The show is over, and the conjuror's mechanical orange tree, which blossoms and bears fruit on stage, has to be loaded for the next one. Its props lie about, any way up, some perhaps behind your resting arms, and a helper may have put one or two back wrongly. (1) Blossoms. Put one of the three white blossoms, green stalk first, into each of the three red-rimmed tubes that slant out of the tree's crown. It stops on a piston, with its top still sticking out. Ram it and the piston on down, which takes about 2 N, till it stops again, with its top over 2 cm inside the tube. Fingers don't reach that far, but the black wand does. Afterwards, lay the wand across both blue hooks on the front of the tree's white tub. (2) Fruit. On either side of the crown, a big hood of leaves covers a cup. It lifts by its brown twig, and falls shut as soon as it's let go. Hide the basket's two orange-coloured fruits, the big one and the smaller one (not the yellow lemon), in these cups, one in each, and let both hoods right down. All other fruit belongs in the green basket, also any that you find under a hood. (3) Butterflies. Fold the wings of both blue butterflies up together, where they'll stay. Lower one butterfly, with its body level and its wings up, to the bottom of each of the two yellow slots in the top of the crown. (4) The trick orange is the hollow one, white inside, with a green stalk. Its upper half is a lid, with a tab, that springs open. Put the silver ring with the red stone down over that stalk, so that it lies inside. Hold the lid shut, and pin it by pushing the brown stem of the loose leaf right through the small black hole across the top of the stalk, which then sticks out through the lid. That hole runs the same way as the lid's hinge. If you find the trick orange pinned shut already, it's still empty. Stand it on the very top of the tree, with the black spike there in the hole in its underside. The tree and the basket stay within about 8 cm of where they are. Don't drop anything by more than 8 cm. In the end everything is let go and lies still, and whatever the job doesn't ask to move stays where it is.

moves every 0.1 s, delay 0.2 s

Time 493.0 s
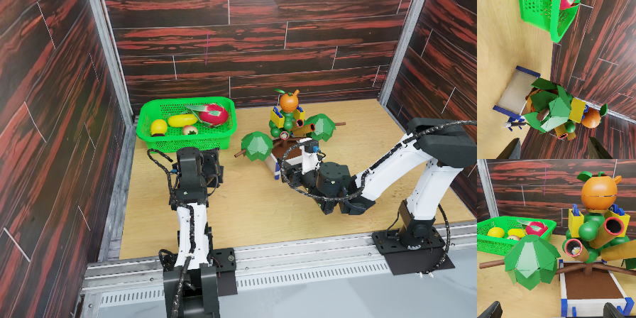C543 R538661423459505591591504541080 L486664425533529590488407535059

R498507499500499495500 L500481509505502501500
R498507499500499495500 L501483506506502501500
R498507499500499496500 L501485504506502501500
R498507499500499496500 L502487503505502500500
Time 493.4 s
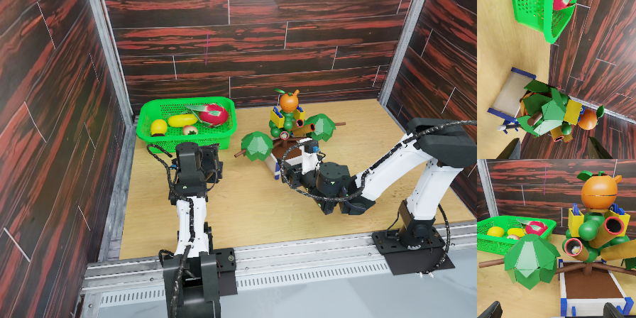C543 R539661423459505591591503541080 L486662427533529590488407534059

R498507499500499496500 L502488502504502500500
R498506499500499496500 L502489502504502500500
R498506499500499496500 L502490502503502500500
R498506499500499496500 L502490502503502500500
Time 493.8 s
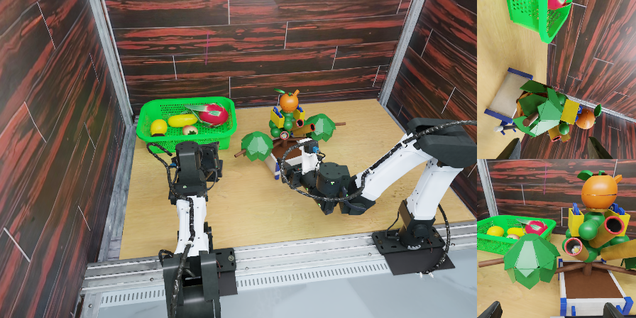C543 R539662423459505591591503541080 L486662428533528590488406533059

R498506499500499496500 L502490501503502500500
R498506499500499496500 L502489501504502500500
R498506499500499496500 L502489501504502500500
R498505499 L502489501504502500500
R498504499 L502489501504502500500
R498503499 L501489501504502500500
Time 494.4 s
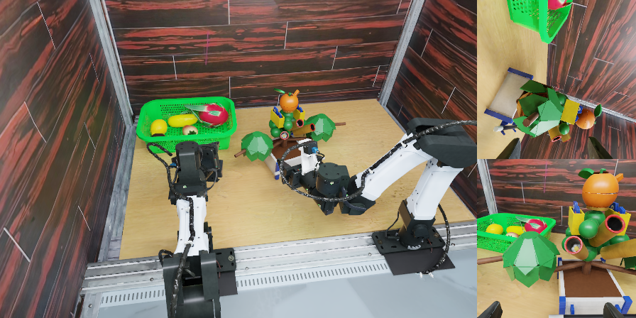C543 R539662423459506591591501541080 L486662428533528590488406533059

R498502499 L501490501503502500500
R498502499 L500492501
R498502499 L501494501
R498501499 L501495501
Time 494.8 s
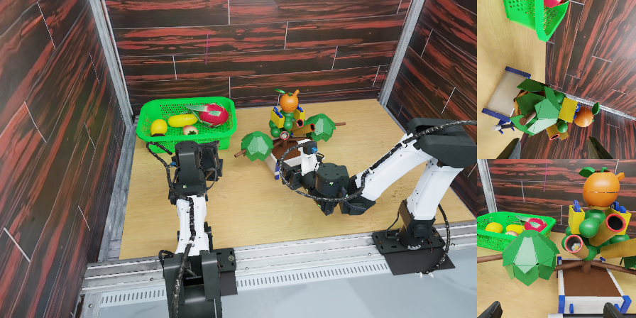C543 R539663423459507591591500541080 L486660428535526590488406532059

R498501499 L500496501
R498501499 L500496501
R498501499 L500496501
R498501499 L500496501
R498501499 L500496502
L500496501
L500497501
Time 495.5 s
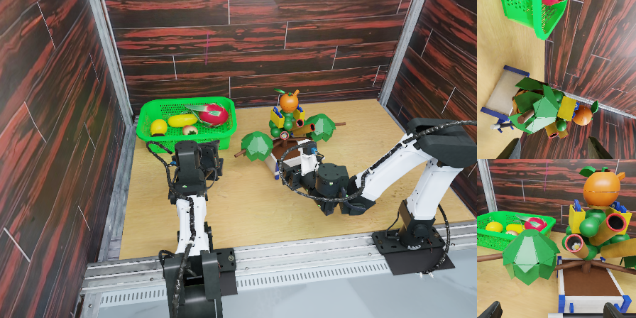C543 R539663423459507591591500542080 L486660428535525590488406531059

L500497501
L500497501
L500497501
L500497501
